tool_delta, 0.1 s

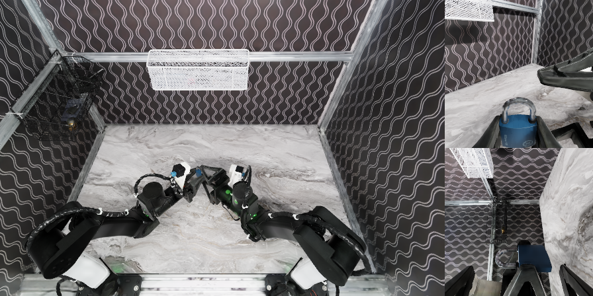R -63 690 430, -71 4 70, 2 100 -5, 92. L -87 701 446, 70 3 72, 72 -1 -70, 37. Camera 892, 0 78 63, 100 0 0

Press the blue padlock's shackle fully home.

R499494478500500500501 L504500500500501501463
